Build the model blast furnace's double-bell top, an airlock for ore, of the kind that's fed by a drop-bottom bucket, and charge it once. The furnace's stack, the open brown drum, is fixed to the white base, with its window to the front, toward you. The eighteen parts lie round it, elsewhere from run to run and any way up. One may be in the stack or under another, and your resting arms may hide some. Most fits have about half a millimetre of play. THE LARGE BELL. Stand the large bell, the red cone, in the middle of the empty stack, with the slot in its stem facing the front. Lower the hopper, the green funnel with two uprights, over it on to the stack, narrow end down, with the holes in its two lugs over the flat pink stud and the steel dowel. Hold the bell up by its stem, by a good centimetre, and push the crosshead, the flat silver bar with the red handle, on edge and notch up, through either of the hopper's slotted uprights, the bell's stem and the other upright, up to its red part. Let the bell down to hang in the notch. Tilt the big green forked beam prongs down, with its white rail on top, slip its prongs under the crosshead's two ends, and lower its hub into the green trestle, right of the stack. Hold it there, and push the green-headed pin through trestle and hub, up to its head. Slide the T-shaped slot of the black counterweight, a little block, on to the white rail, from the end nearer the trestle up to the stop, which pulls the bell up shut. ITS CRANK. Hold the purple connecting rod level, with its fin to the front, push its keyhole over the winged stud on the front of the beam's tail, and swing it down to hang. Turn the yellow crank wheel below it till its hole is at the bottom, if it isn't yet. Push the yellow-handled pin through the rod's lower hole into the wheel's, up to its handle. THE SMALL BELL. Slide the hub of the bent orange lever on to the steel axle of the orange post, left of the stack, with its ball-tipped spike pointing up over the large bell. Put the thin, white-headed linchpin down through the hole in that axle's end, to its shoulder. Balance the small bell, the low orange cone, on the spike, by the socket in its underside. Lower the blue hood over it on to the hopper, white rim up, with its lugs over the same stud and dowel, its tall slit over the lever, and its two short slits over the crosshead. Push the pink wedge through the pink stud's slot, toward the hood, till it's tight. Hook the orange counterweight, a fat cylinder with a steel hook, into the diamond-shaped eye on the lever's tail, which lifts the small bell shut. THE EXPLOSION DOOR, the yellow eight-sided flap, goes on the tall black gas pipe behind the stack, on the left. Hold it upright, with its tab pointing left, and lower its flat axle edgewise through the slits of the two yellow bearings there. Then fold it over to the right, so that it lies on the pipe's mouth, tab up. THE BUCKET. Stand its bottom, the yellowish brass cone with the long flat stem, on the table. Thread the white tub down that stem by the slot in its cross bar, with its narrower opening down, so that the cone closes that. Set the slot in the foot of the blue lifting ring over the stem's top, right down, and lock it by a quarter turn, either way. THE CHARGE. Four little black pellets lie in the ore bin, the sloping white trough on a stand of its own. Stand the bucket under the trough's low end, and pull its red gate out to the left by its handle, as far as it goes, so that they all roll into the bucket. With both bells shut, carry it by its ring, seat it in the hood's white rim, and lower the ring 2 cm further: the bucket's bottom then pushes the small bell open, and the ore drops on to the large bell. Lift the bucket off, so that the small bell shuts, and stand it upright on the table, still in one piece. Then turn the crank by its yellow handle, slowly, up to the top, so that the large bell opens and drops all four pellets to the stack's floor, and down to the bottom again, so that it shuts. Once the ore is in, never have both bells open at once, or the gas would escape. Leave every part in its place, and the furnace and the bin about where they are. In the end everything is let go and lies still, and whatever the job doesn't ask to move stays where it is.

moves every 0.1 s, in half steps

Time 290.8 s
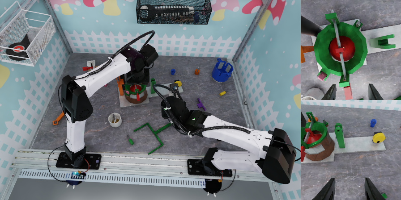C557 R518672361486551585599504514040 L486670385501593536600498501042

R571500486475500491500 L526418468512528493500
R588488489473500491500 L534412460512532493500
R564480490482500495500 L530422468512526491500
R559482487480496495500 L528422464512526491495
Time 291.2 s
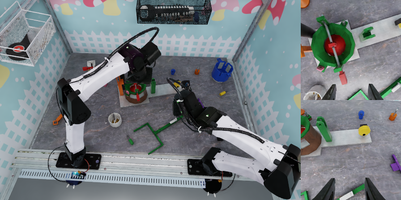C557 R531670360490559580599503510040 L490661381508592539599497488042

R563486484478494493500 L526422462510528493495
R581480485476498493500 L536414456512532491500
R557478487482496495500 L530426462510526491500
R553482483482492495500 L528442458510528493500
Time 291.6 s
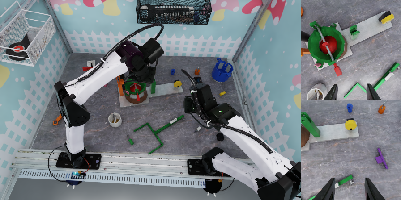C557 R542668359493567574600502508040 L494653375514590542597496475038

R559486483478490495500 L528454456508530494500
R575480484478494495500 L535454452510534491500
R573472484480492497500 L539482448511536489500
R563474480478488497500 L541514448511538489500
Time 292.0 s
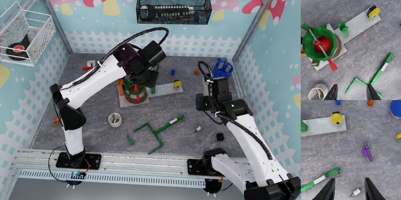C557 R556664358497574567600500504040 L497651368520589541592498460038

R551482481480488497500 L542530458509534487500
R541486484480486499500 L552536469511532483494
R535490484482486499500 L559538475513530479494
R539488486484490499500 L560544471515532479500
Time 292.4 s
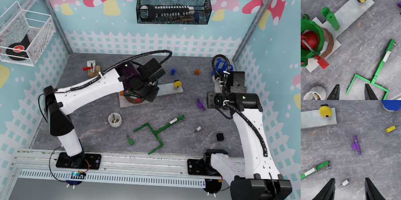C557 R566662357498580560600499504040 L499663361524589539585500447033

R523490489488490501500 L555516483513524479500
R520488491492490500500 L557512485513524477500
R520488493492490500500 L559518483513524475500
R530486494490494501500 L554542469511528479500
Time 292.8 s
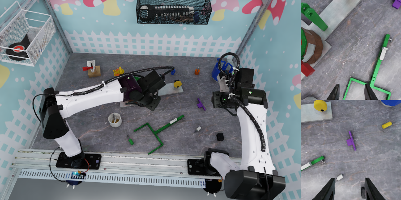C557 R571661355498583555600499506040 L503672357530587539578500438033

R520488495492494500500 L551524475509524481500
R514488495494494500500 L555518479511524479500
R512492493494494502500 L559518479513526475500
R518488495494498502500 L556538469511530479500
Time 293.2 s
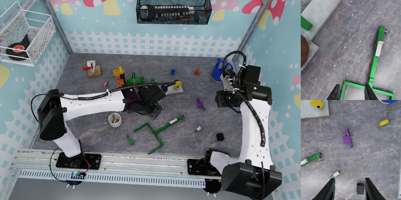C557 R574660355498585552600498507040 L506682353535586537571501430033

R512490497 L551522475509524481500
R506492500 L557518479509524479500
R504492498 L563526480511524477500
R506492500 L559544475509526481500
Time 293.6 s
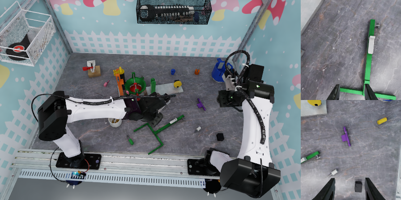C557 R576660354498586551600498507040 L510690349542583536563501423033

R504490502 L551532479505522484500
R502492502 L553526489505518484500
R500492502 L554520495505514484500
R500492502 L552524495503514486500
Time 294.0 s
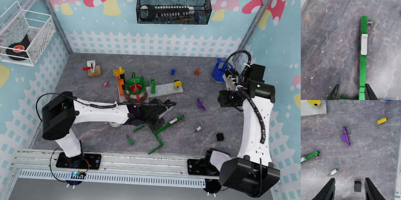C557 R576660354498586551600498507040 L513696347546582534558501419033

R500492502 L546526493503512488500
R500492502 L538514494501510490500
R500492502 L536508496501508490500
R500492502 L536506498501508490500
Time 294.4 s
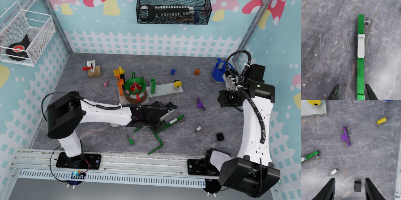C557 R576660354498586551600498507040 L516700347548581534556502417033

R500492502 L536508500499506490500
R500494502 L536510500499506490500
L534506500500506492500
L534504502499506490500
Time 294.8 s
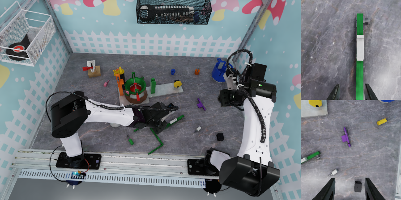C557 R576659355497586551600499507040 L517702348548581534556502417033

L534502502501506490500
L534496502501506490500
L530494502501504490500
L528492502499504490500
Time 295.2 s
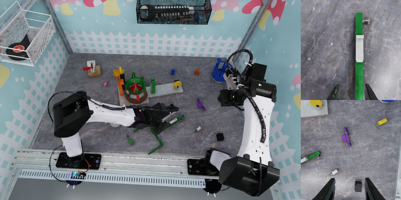C557 R576659354496586551600500508040 L518703348548581533555502417033

L528490502499504490500
L526490501499504490500
L526490501499504490500
L528490500501504490500
L526490503501504490500
L526490503499504490500
L526492501500504492500
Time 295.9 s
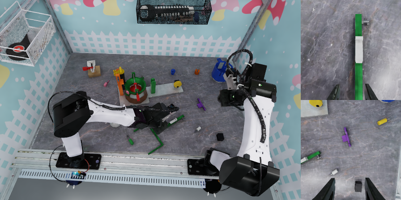C557 R576659355496586551600500508040 L518703348548581533555501417033

L526492501500504492500
L526492501500504492500
L524492501500504492500
L524492503500504492500
L524492501500504492500
L526490501500504492500
L526490501500504492500
L524490503500504492500
L524490503500504492500
L524492501500504492500
L526490501500504492500
L532488500501506488500
L538486502501506486500
L542484502501506486500
L540486502499506486500
L536486500499506488500
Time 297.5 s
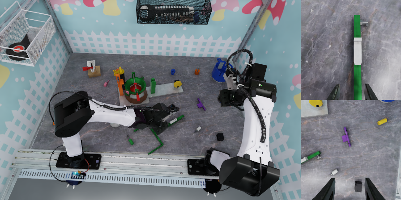C557 R576659355496586551600500508040 L519704348549581533554501416033

L530484500499504490500
L524486503502502492500
L518488503502502494500
L518488503502502494500
L518488503502502494500
L518488503502502494500
L518488503502502494500
L518488503502502494500
L518488503502502494500
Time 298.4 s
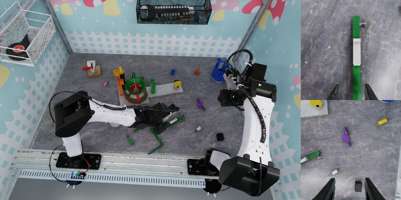C557 R576659355496586551600500508040 L520703348550580533554501416033

L514490501
L510496499
L506500498
L504500498
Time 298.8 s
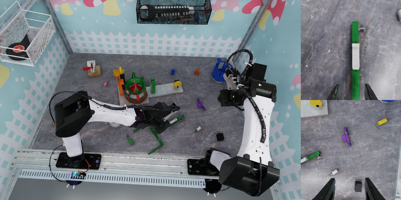C557 R576659355496586551600500508040 L521702348551579533554500416033

L504502498
L504500498
L504500498
L504500498
L504500498
L504502498
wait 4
L516514503
L526524507498502498500
L529530508
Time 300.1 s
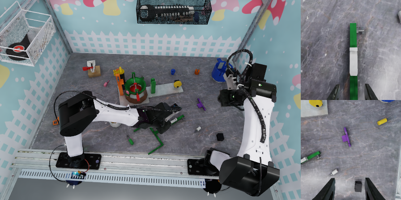C557 R576659354496586551600500508040 L523705349552579532553500415033

L525526509498502498500
L521518509
L519512511
L513508509
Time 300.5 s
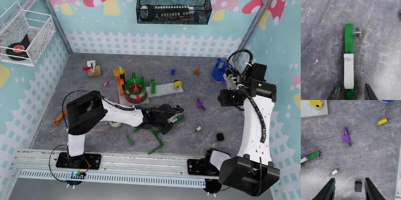C557 R576659354496586551600500508040 L527709349552579531552499415033

L511508509
L509510510
L509512512
L509514510
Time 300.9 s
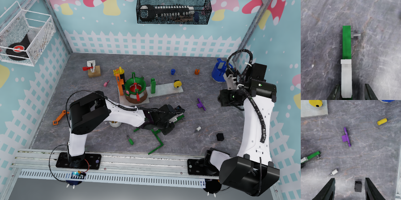C557 R576659354496586551600500508041 L528711350553579531552499415033

L506510508
L502504508
L500500506
L498500506
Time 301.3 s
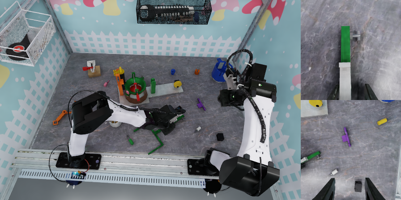C557 R576659355496586551600500508041 L529712350553579531552499414033

L498500506
L498500506
L498500506
L498500506
L496502506
L496502506
L496502506
L496504506
L496504506
L496504506
L496502506
L496502506
L496502504
L496502506
L496502506
L496502506
L494502508498500502500
L492502508
L492502508
L494504502
L496504498
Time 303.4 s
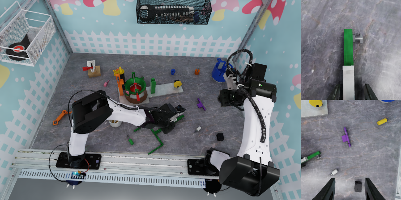C557 R576659355496586551600500508041 L530711351553579531552498414033

L498504496
L496504496
L496504496
L494504498
L494504498
L494504498
L496504496
L496504496
L496504498
L494504498
L494504498
L494504498
L494504498
L494504496
L496504498
L496502498
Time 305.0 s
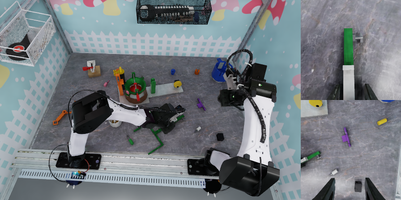C557 R576659355496586551600500508041 L529711351553579530552498414033

hold
L498502498500500500467
L498502500500498500467
L498502498500500500486
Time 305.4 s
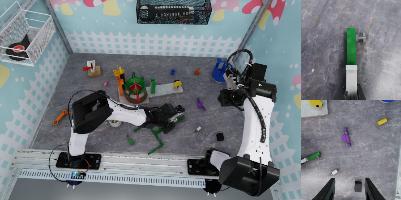C557 R576659355496586551600500508041 L529712351553579531552498415012

L498502498500500500489
L498502500500500500488
L498502500500498500488
hold
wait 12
